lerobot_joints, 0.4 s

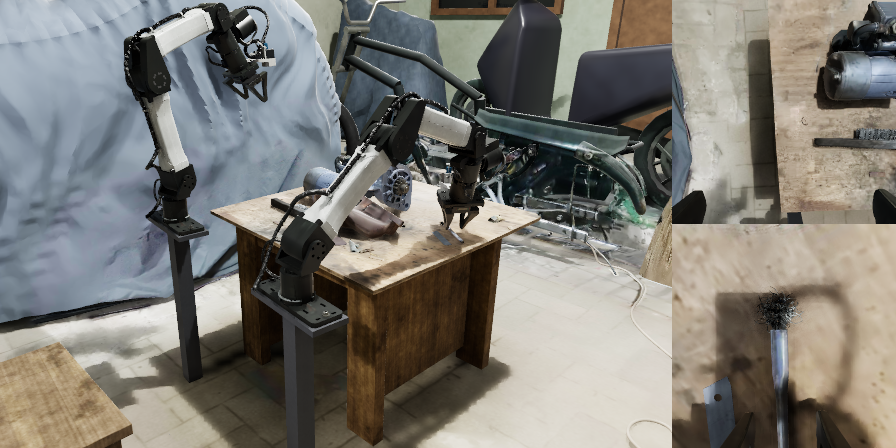R joints 1 141 122 -61 -16 -57, 515 -221 25, 16 28 -95, 87 -50 0, 35. L joints 14 78 98 -83 7 10, 280 326 304, 48 -1 -88, 2 -100 2, 94. Camera -527 -1066 509, 58 74 -35, 78 -62 0
{"right_j1.pos": 1.3, "right_j2.pos": 141.1, "right_j3.pos": 121.6, "right_j4.pos": -60.6, "right_j5.pos": -15.7, "right_j6.pos": -57.3, "right_grip.pos": 38, "left_j1.pos": 13.6, "left_j2.pos": 77.6, "left_j3.pos": 98.2, "left_j4.pos": -83.0, "left_j5.pos": 7.1, "left_j6.pos": 10.2, "left_grip.pos": 100}

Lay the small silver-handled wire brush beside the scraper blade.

{"right_j1.pos": -1.0, "right_j2.pos": 140.8, "right_j3.pos": 145.0, "right_j4.pos": -85.0, "right_j5.pos": -17.3, "right_j6.pos": -59.8, "right_grip.pos": 75, "left_j1.pos": 13.6, "left_j2.pos": 77.6, "left_j3.pos": 98.2, "left_j4.pos": -83.0, "left_j5.pos": 7.1, "left_j6.pos": 10.2, "left_grip.pos": 100}
